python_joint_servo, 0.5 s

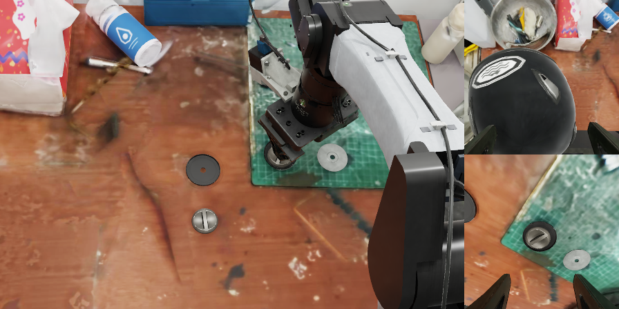R joints 5 114 91 -67 0 -28, 375 -194 74, 0 -1 -100, 55 -83 1, 65. L joints 13 78 99 -83 5 12, 281 279 299, 47 2 -88, 1 -100 -2, 92. Camera 8 0 798, 43 -13 -89, -6 -99 11
right.servo_j([0.094, 1.991, 1.592, -1.171, 0.006, -0.492])
right.gripper.move(0.065)
left.servo_j([0.230, 1.360, 1.723, -1.449, 0.093, 0.204])
left.gripper.move(0.092)

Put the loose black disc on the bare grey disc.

right.servo_j([0.320, 2.005, 1.679, -1.236, 0.000, -0.236])
right.gripper.move(0.066)
